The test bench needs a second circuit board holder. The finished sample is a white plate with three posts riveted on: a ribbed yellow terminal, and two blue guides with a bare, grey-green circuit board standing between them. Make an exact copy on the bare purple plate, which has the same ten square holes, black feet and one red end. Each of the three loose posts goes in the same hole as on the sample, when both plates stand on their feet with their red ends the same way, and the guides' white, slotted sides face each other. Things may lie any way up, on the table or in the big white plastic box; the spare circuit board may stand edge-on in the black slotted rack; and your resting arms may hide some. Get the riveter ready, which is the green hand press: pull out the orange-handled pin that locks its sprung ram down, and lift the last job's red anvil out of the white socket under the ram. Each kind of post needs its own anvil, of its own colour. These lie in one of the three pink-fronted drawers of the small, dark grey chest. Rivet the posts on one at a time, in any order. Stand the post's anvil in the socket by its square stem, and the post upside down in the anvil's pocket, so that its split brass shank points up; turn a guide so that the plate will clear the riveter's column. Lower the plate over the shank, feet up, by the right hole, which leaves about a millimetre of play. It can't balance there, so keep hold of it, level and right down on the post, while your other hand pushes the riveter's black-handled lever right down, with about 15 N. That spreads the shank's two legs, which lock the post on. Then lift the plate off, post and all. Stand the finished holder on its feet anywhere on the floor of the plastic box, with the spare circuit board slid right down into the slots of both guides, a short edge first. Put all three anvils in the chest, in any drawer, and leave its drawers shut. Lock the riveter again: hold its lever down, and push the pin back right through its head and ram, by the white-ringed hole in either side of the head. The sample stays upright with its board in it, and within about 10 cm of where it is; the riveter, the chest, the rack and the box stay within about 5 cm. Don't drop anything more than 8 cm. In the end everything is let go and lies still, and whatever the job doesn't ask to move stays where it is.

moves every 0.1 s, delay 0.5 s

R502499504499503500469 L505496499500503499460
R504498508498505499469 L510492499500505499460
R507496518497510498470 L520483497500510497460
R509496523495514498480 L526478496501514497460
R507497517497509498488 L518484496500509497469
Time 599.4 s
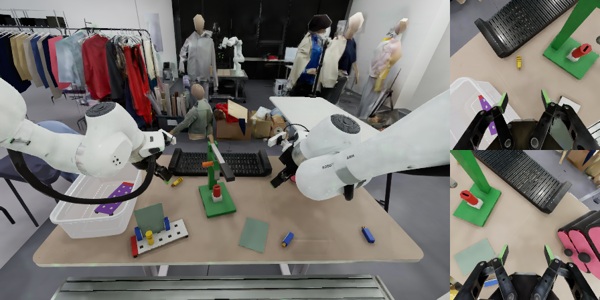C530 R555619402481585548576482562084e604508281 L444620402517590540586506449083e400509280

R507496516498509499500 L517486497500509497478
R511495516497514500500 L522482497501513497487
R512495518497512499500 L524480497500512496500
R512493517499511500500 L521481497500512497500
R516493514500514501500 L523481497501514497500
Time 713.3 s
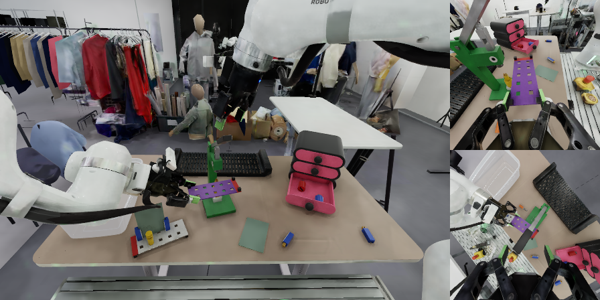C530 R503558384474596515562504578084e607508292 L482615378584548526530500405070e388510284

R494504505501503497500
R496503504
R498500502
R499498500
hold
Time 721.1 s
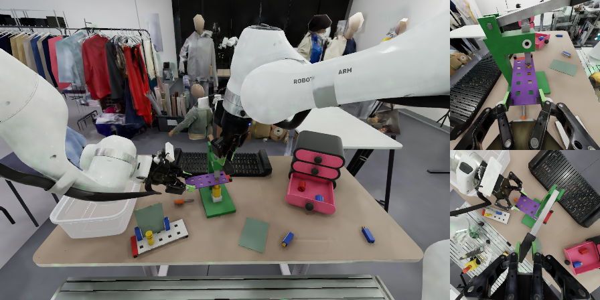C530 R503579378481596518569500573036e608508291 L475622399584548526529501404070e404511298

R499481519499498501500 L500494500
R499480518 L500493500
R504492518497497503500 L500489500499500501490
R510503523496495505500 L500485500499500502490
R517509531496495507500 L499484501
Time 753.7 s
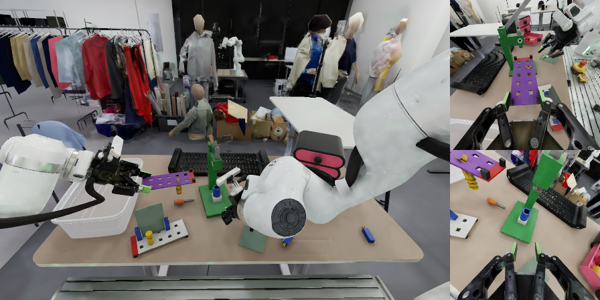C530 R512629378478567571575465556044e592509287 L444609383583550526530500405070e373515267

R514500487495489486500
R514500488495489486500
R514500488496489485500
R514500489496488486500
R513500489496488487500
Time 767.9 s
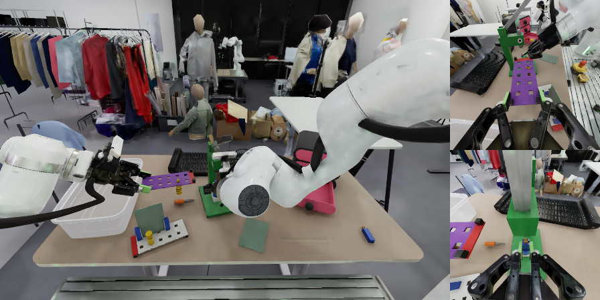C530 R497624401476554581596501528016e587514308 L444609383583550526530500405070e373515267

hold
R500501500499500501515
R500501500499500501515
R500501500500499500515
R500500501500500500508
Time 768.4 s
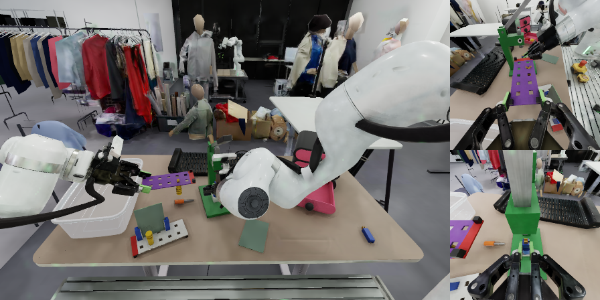C530 R496625401476554581596501528016e587514309 L444609383583550526530500405070e373515267

hold
hold
hold
hold
hold
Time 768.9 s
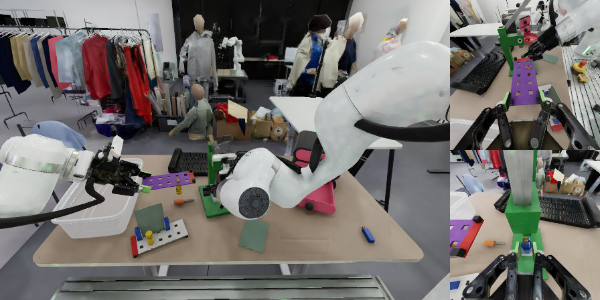C530 R496625401475554581596502528031e587514309 L444609383583550526530500405070e373515267

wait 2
R502497496
R503494492
R506488482
R508484475
R509480472 L504500499498501500490
R510478472 L507500497496502501490
R508484480499500499500 L507500498496502502490
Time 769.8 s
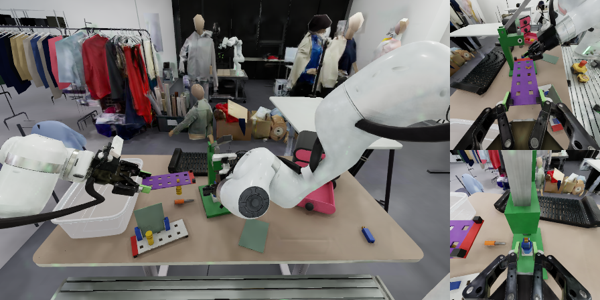C530 R497624400475554580596502528031e588513305 L444609383583550526530500405070e373515267

R508483480498500499500 L510500498494503502490
R508480479497500499500 L515500496492504503490
R510474475497500498500 L519500496491505504490
R508484483 L512499499495503502490
R507486485497501499500 L511501498496502501490
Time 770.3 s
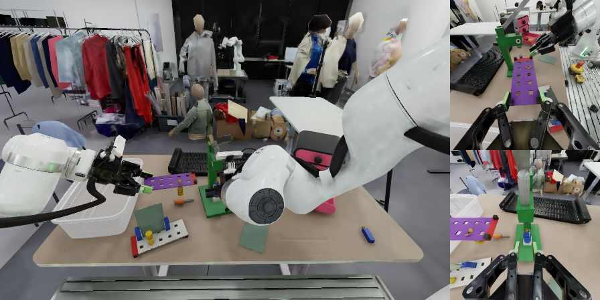C530 R500615387475554580596502528031e591510289 L446609382583551523528497404070e375514268

R507483483496501499500 L515502497495502502490
R509471477496500498500 L523502497493503503490
R508481481 L515501500496502502490
R507483489496501498500 L513501500497502501490
R504477493495500498500 L516501498497501500490
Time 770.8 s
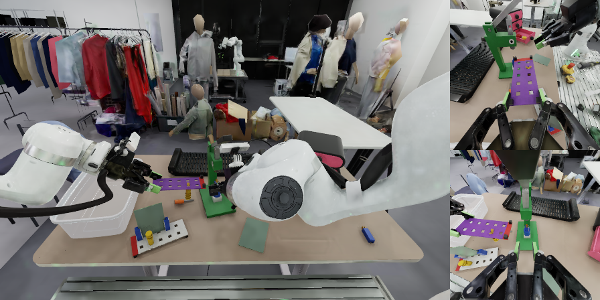C530 R503606378476559577596501528031e597509271 L453609380582556512523487404070e379512273

R504465488494500498500 L524503499497502501490
R505480489497501498500 L515503502
R504482496496500498500 L513502502
R501476500495500498500 L515501501
R501463498493500498500 L523503500
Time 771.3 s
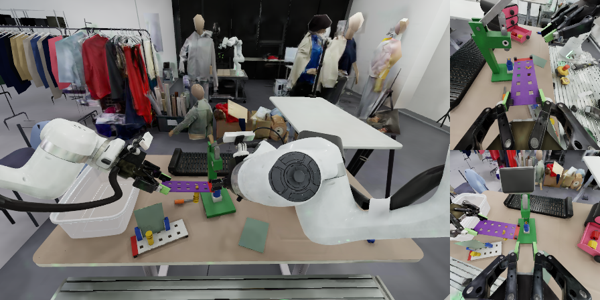C530 R506592371478564573596501528031e607510262 L462609378581558504519480404070e382511277

R501475495495500498500 L516504502
R502479498495500498500 L514503503501499499490
R502475501494500497500 L516503503502498498490
R500464500492500497500 L523505502503498499490
R499476499494500498500e498498505 L516505502
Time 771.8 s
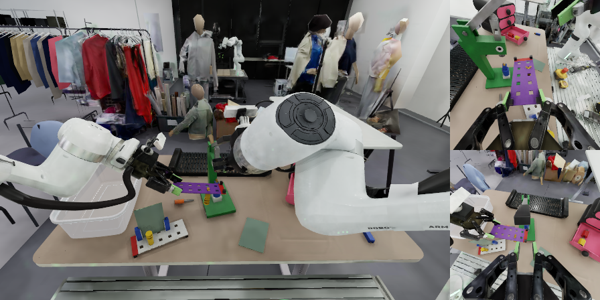C530 R507577368480570568596501528031e617511262 L472611378581559502518479404070e386510281

R498480502493500497500e492497507 L516503504504497498490
R498476505491500496500 L520504505508496496490
R498469506491500496500 L524507503508496497490
R495483512489500497500 L525508504509495497490
R493498517488500496500 L525504509512493495490
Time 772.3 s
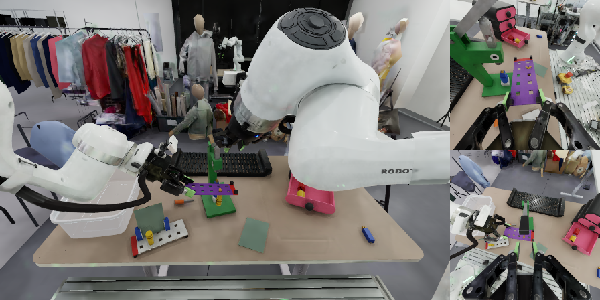C530 R508562368482577561596501528031e620511266 L481613379581558505520481404070e391510285

R490505526487499496500 L521506505510494496490
R490507524489500496500 L514506502505497499490
R493509516492500497500 L505500505503498499490
R495507511494500498500 L501500503
R496505509494500499500 L501502500
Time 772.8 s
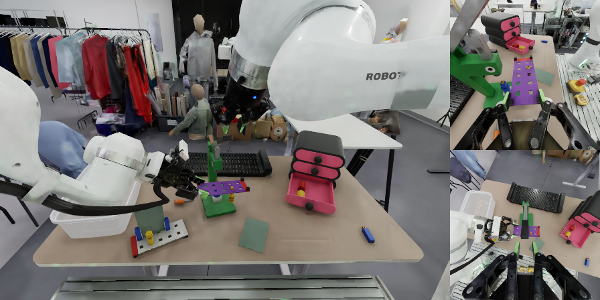C530 R506554373486588546596500528031e613509273 L492614382585549521527495404070e396510288

R497506510495500498500
R496505509496500498500
R497504506496500499500
R499502504497500499500
R500503505498500499500
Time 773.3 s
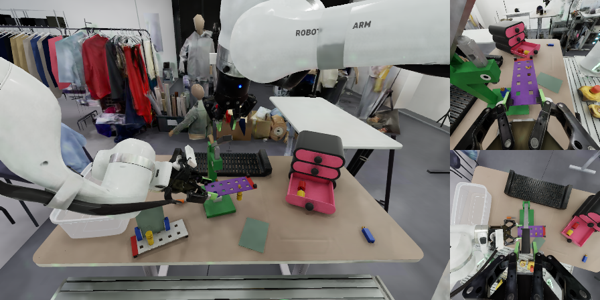C530 R503557383490594533596500529031e602508285 L496615382585546527530500405070e400510290

R498504504497500499500
R498504505497500499500
R499502505
hold
hold
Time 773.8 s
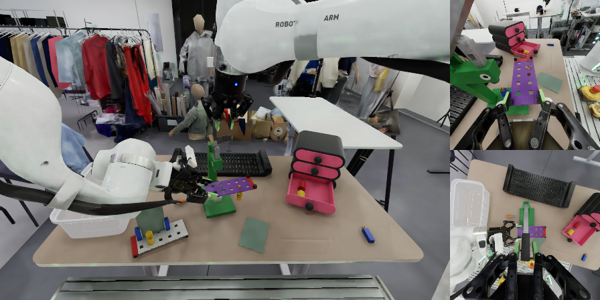C530 R501559386491596528596500529031e598508290 L496615382584547527530500405070e400510290

hold
hold
hold
hold
R500500499499500499469 L498501505
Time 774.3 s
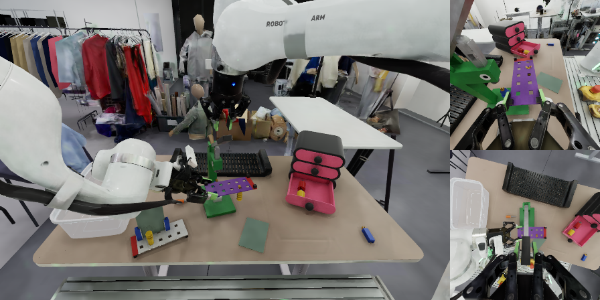C530 R501560388492596526596500529031e596509292 L496615382584547527530500405070e400510290

R500500500499500499469 L497501510
R499500501500500500472 L495502519
R499501501500500500481 L493502524
R500501500500500500490 L495501516
L497502513
L497502512501501500490
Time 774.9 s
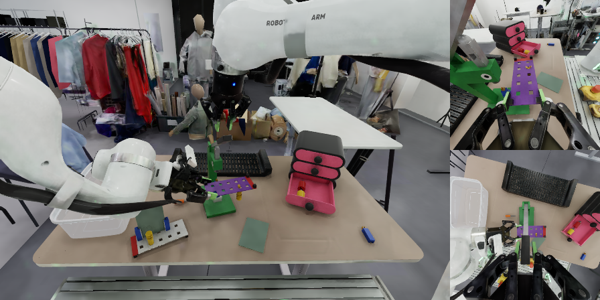C530 R501560388493597525596500529020e596509292 L495616384584547527530500405070e401510291

L496503515
L497505509
L499507503
L500507501
L500506502
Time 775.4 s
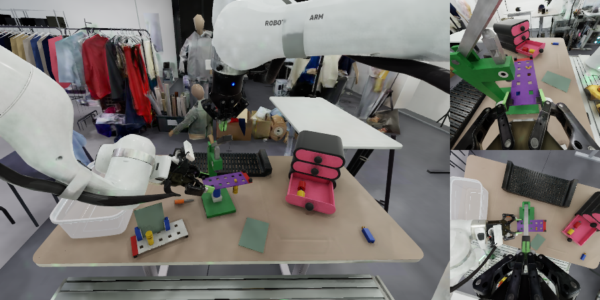C530 R501560388493597525596500529000e595509292 L492616393584547527530501405070e405511294

L501506501
L500507501
L500506501
L500504501
L500503501
